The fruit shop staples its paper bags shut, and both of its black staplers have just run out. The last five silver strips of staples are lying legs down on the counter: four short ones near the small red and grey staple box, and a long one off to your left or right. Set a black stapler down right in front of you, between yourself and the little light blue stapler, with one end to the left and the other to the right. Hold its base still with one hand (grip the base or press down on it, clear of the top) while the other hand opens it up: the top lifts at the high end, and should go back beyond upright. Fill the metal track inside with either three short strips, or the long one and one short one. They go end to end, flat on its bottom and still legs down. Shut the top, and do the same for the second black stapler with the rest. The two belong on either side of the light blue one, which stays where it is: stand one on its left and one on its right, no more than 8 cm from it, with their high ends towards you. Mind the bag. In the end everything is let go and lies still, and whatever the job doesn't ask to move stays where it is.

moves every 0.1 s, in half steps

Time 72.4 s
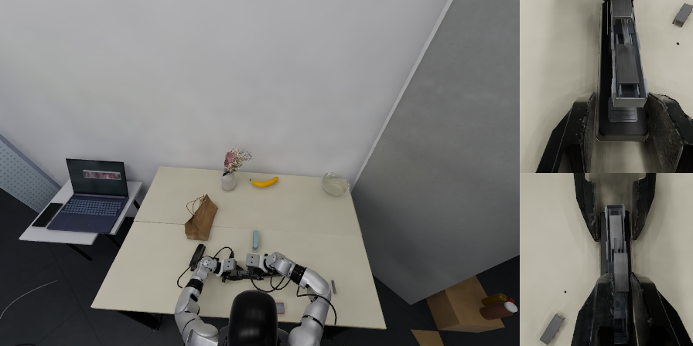C547 R494753335442581505508500600008e553706305 L486764336586551494493500400032e439726295

R498504498
R497502497
R497502497
hold
R499502496
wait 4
R500504498498498498492
R501504496
R502506498
R500506500
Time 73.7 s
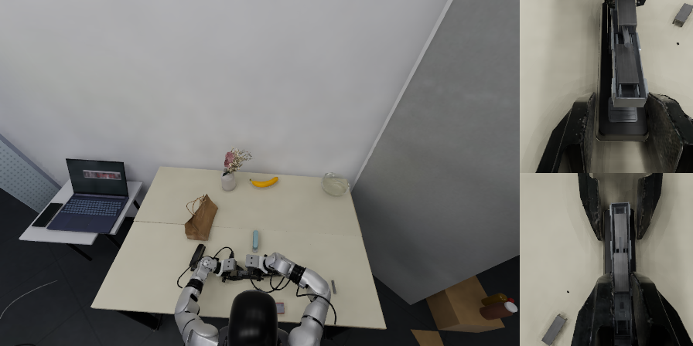C547 R494754334443582503507501600008e552706305 L486764336586551494493500400032e439726295

R502508502
R500510502
R500508502
R500508502
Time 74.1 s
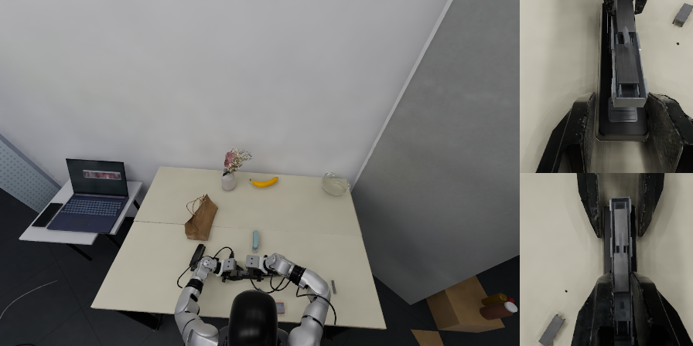C547 R494755334443582503507501600008e552707305 L486764336586551494493500400032e439726295

R500508500
R498510500
R500512500
R500500500
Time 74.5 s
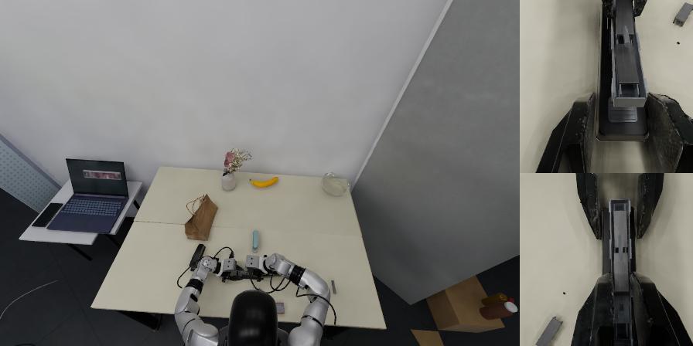C547 R494756334442581503506501600008e552707305 L486764336586551494494499400032e439726295

R500500500500500500492
hold
hold
R500500500500500500516
R500500500500500500516
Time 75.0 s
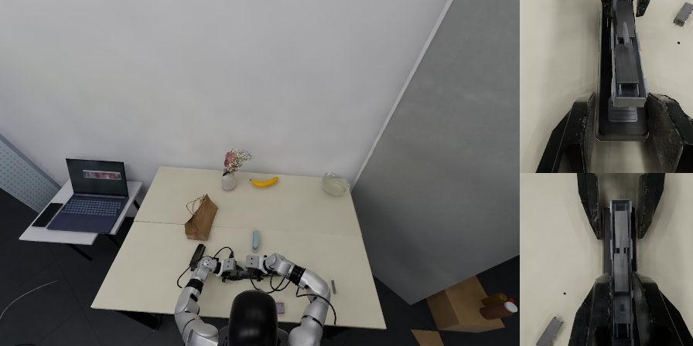C547 R494755334442581503506501600016e552707305 L486764336586551494494500400032e439726295

R500502500500500500513
hold
hold
hold
hold
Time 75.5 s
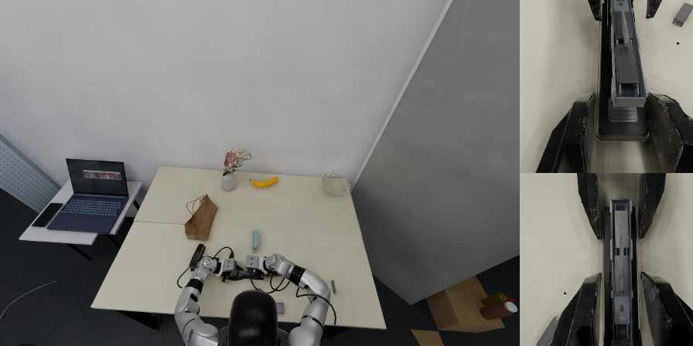C547 R494756334442581503506501600023e552707305 L486764336586551494493500400032e439726295

R506476499
R511452495
R518450480500506500500
R519462465498510500500
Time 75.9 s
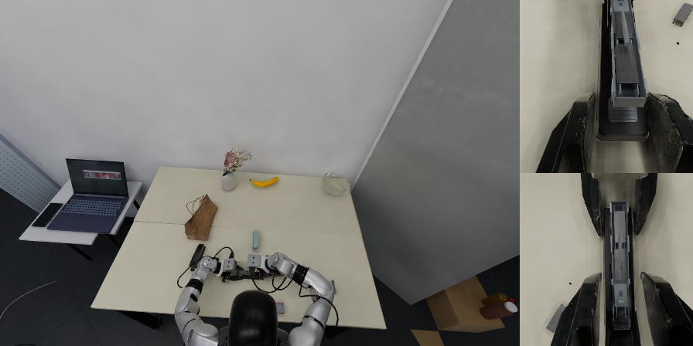C547 R496750333443582505508499600023e555705304 L486764336586551494493500400032e439726295

R519484457497514503500
R521496456497518503500
R518502461498522502500
R517502467500522500500
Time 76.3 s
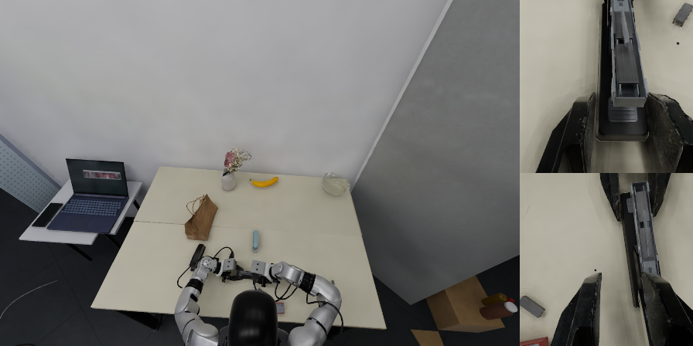C547 R500750327443581511519500598023e561707299 L486764336586551494493500400032e439726295

R514504472498522500500
R517506476498522500500
R516508478498522500500
R515508482500522500500
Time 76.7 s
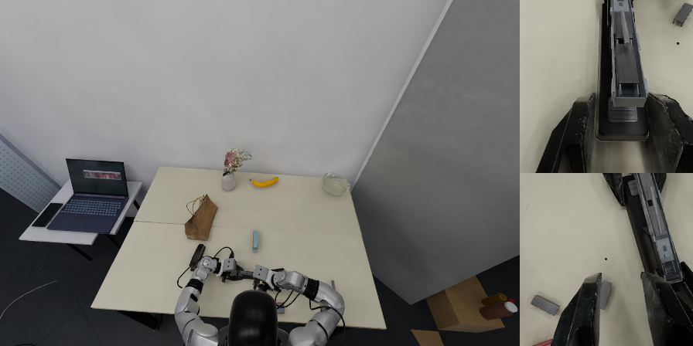C547 R502752323445581519532500595023e563710295 L486764336586551494493500400032e439726295

R513510483498522500500
R515512484498524500500
R515514484498524498500
R513516485498524498500
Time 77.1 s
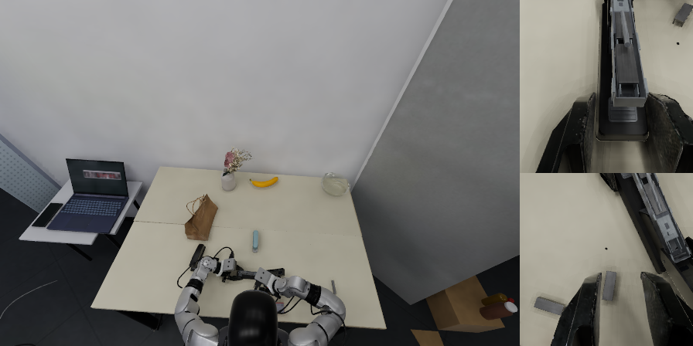C547 R505754321449581527546499589023e565714292 L486764336586551494493500400032e439726295

R508510488498516498500e500522484
R504510489498510500500e499520486
R503512493498508502500
R507516492498508500500
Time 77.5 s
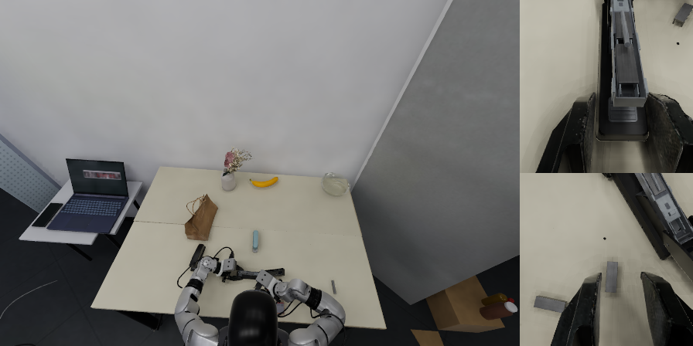C547 R506757320451582530553501585023e565717289 L486764336586551494493500400032e439726295

R505514497500508500500
R503514497500510500500
R503514495500508502500
R499508494
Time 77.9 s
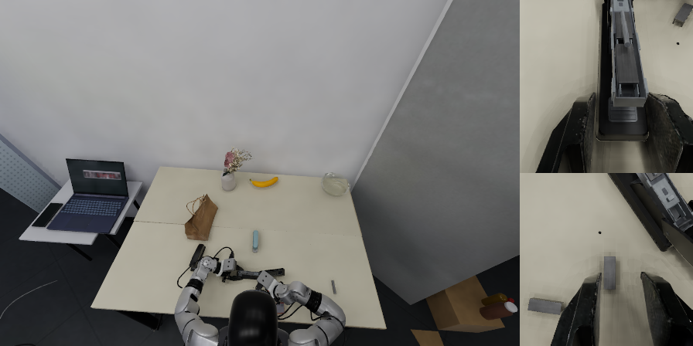C547 R507759320452581533558501581023e565719288 L486764336586551494493500400032e439726295

R499502496
R501502496
R501502496
R501502496
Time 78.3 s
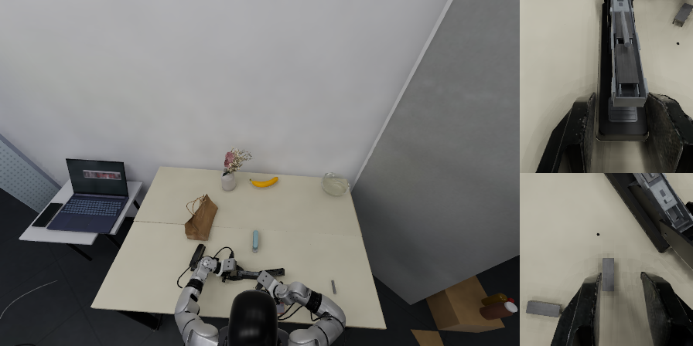C547 R507759320452581534558500581023e565719287 L486764336586551494493500400032e439726295

R501502494
R501502494
R501502494
R501502494
R501502494
R501502494
R501504494
R501502494
R501502494
R501502494
R501502494
R501502494
R501504494
R501504496
R501504496
R501502496
R501502496
R501502496
R501502496
R501502496
R500508492498500498500
R499512488498504498500
R497512488
R493512485
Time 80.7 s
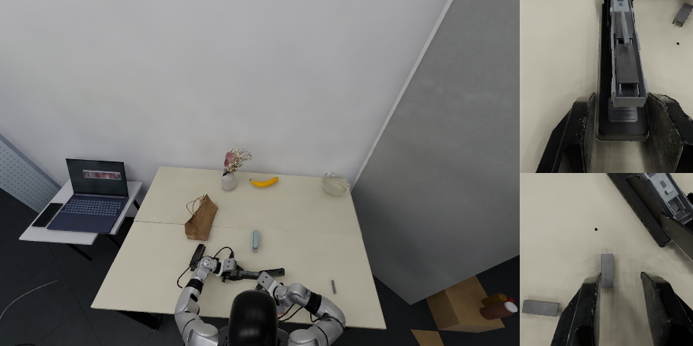C547 R507760320454582536560499580023e565720286 L486764336586551494493500400031e439726295

R492512483497502503500
R495512485
R494512489
R494514491500500500500
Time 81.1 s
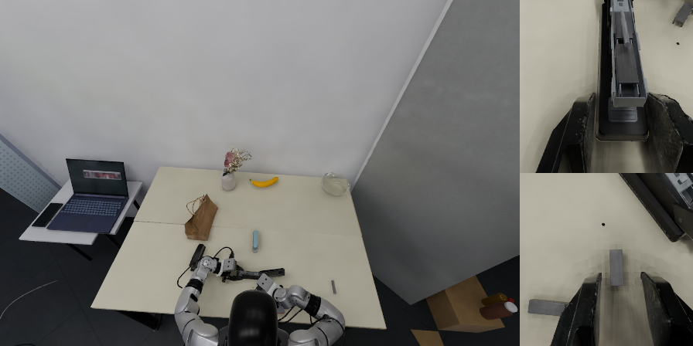C547 R506762318454582535561500579023e564722285 L486764336586551494493500400031e439726295

R496514491
R497514495
R499514496
R499516494
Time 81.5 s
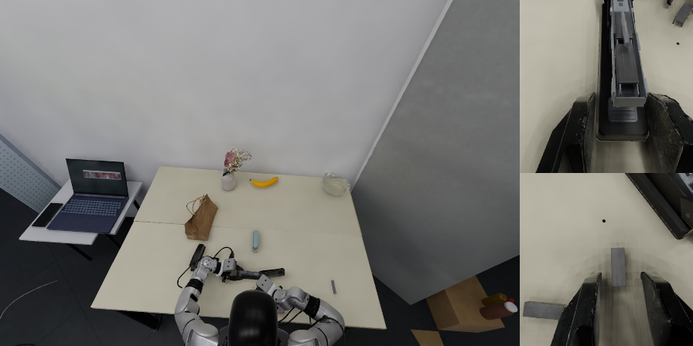C547 R506764318455582536562500579023e564723285 L486764336586551494493500400031e439726295

R496516493
R497516495
R500520492
R500500500500500500500
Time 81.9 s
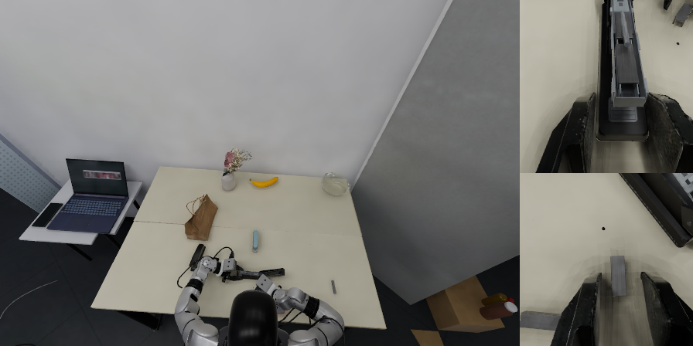C547 R505764319453580538562499579023e564723284 L486764336586551494493500400031e439726295

R500500500
R501500496
R499500494
R499500494
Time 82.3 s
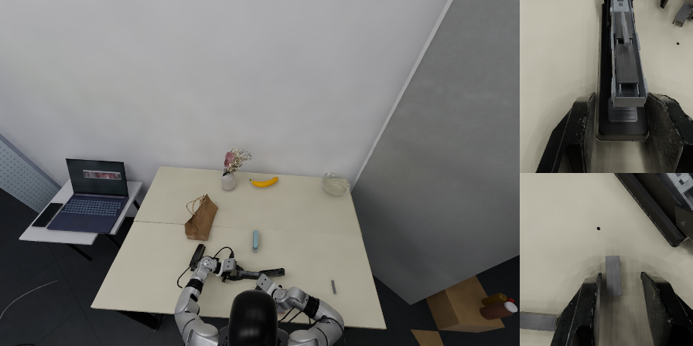C547 R506764320454580538562498578023e564723285 L486764336586551494493500400031e439726295

R497500495
R497500495
R494500489496498501500
R490502484492498502500
R491500486492498502500
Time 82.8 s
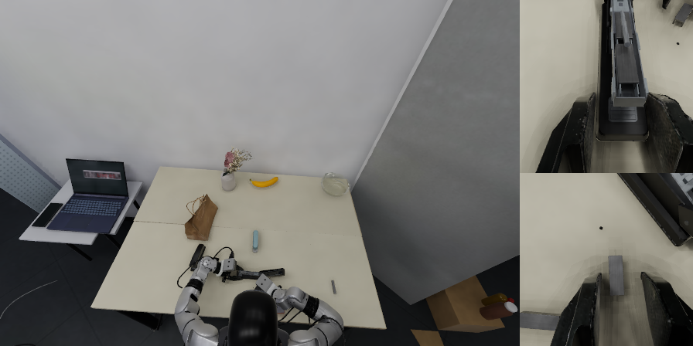C547 R505764319454581537562499578023e564723285 L486764336586551494493500400031e439726295

R493500487494498501500
R496500493
R496500493
R496500493
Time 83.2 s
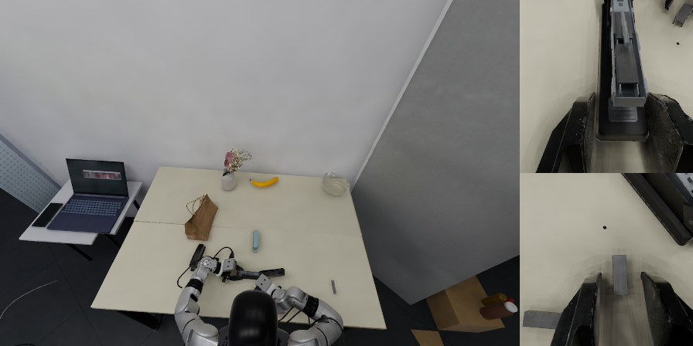C547 R505764318454581536562500578023e563723285 L486764336586551494493500400032e439726295

R496500493
R496502493
R496502493
R496500493
R496500493
R496502493
R496502493
R496502493
R496500493
R496500493
R496500493
R496500493
R496502493
R497500495
R497500495
R497500495
R497500495
R497500495
R497500495
R497500495
R497500495498498500476
R497500495498498500476
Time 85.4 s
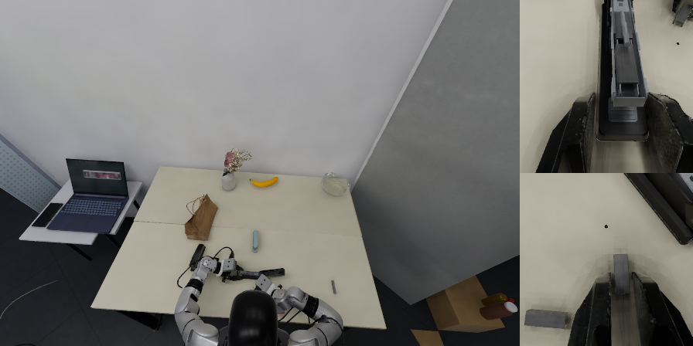C547 R505764318454581536562501578009e563723285 L486764336586551494493500400032e439726295

R497500497498498500489
R497500497500498500492
R497500497500498500492
R497500497500500500493
R497500497
R497502497
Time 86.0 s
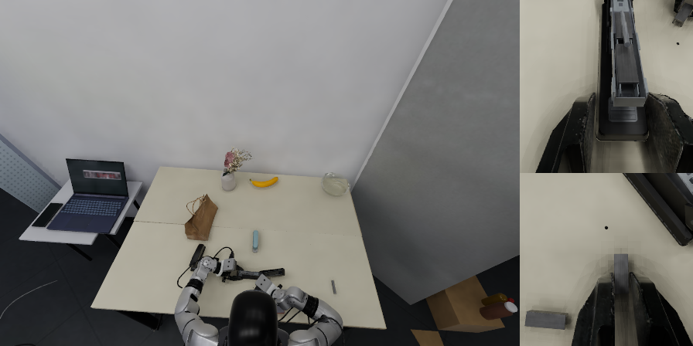C547 R505764318454581536562500578008e563723285 L486764336586551494493500400032e439726295

R497502495
R497502495
R499490496
R499478496
R499462496
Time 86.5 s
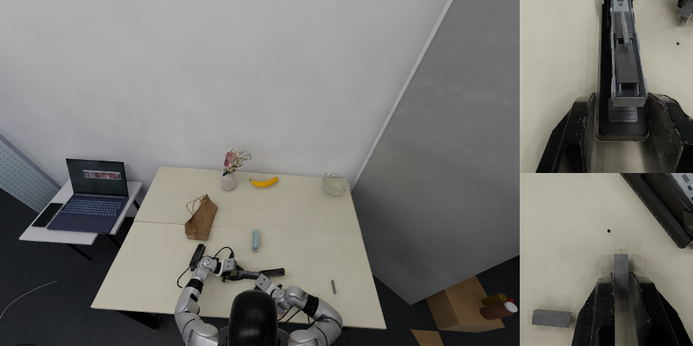C547 R505762318454581536562500578008e563723286 L486764336586551494493500400032e439726295

R500454498498498500493
R499454504496488499493
R499456513495480495493
R500470518492476493493
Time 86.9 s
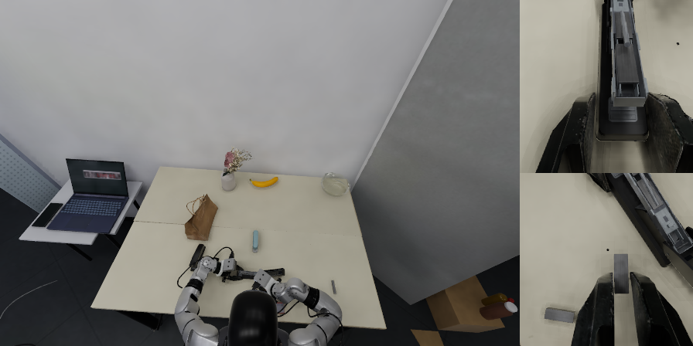C547 R503753320452581532555500583008e562718291 L486764336586551494493500400032e439726295

R501482516492478493492
R503492516494482493492
R502492520499484494492
R500494518497484495492
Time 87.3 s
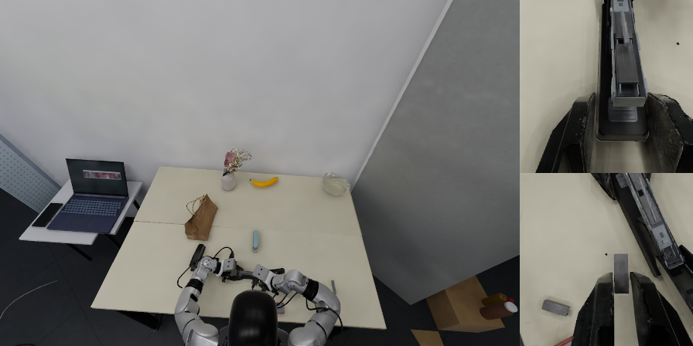C547 R503750322450584523545502590008e561713296 L486764336586551494493500400032e439726295

R500496520499484494492e496466519
R500496520499484494492e496464519
R500498520499486494492
R503500522499486494492
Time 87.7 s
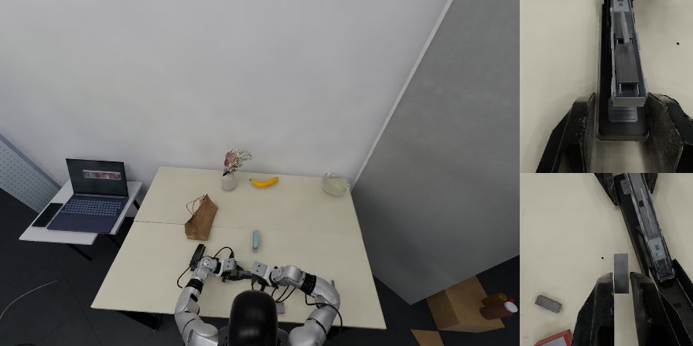C547 R502750325451585516534502594008e560708300 L486764336586551494493500400032e439726295

R501498524499484494492
R500498527501482494492
R500500529501482494492
R498502529501480494492
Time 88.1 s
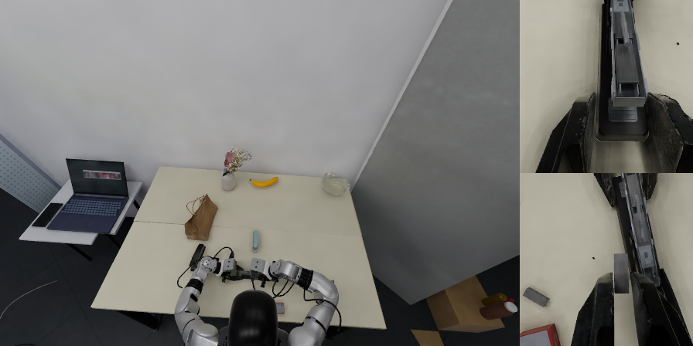C547 R502749328452587509523503597008e558704302 L486764336586551494493500400032e439726295

R496504529501478494492
R499502523503484495492
R502506520503490497492
R502508518503492497492
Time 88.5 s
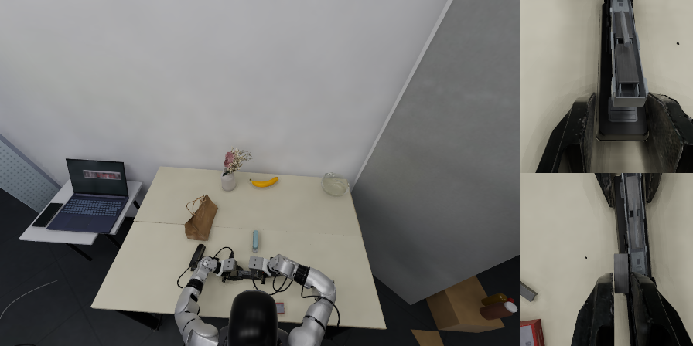C547 R501751330453588504514503599008e555701304 L486764336586551494493500400032e439726295

R500508520503492497492
R498510519503490497492
R498510521503490497492
R498506519505492497492
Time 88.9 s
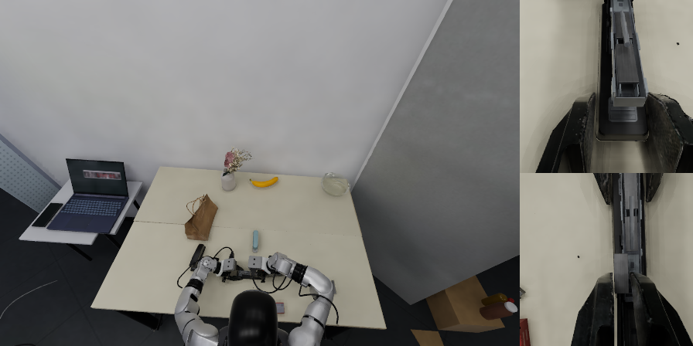C547 R501753332454589500508504600008e554702305 L486764336586551494493500400032e439726295

R499500515506496499492
R503496512
R500494510
R502494510
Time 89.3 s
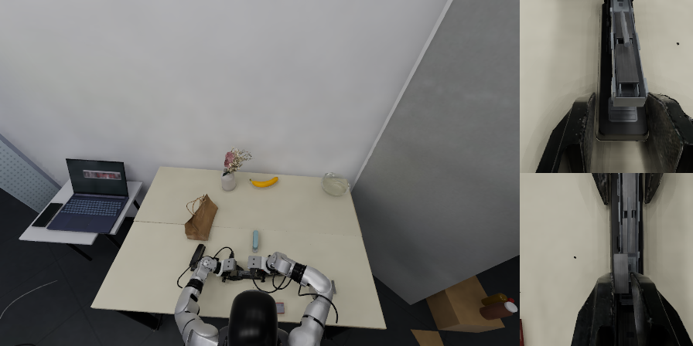C547 R501754332454589501507503600008e553702306 L486764336586551494493500400032e439726295

R502496510
R502496510
R502496510
R502496510
R502494510
R502496508
R501496506
R501496506
R501496506
R501496506
R501496504
R501496504
R501496504
R501496504
R501496504
R501496504
R501496504
R501496504
